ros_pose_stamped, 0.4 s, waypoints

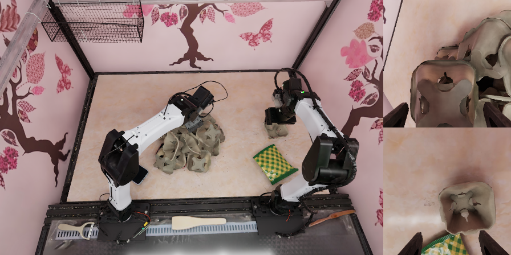R 339 -339 121, 24 0 -97, -1 -100 0, 65. L 363 44 162, 55 7 -83, -70 -51 -50, 87. Camera -126 47 917, 49 -2 -87, -4 -100 0
right_pose: {position: {x: 0.3385, y: -0.3390, z: 0.1209}, orientation: {x: 0.993, y: -0.004, z: 0.120, w: 0.001}}
right_gripper: {position: 0.0645}
left_pose: {position: {x: 0.3629, y: 0.0444, z: 0.1619}, orientation: {x: -0.837, y: 0.465, z: -0.233, w: 0.169}}
left_gripper: {position: 0.0871}

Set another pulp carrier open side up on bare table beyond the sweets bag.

right_pose: {position: {x: 0.3385, y: -0.3390, z: 0.1201}, orientation: {x: 0.993, y: -0.005, z: 0.118, w: 0.002}}
right_gripper: {position: 0.0657}
left_pose: {position: {x: 0.3664, y: 0.0421, z: 0.1574}, orientation: {x: -0.839, y: 0.465, z: -0.232, w: 0.162}}
left_gripper: {position: 0.0755}
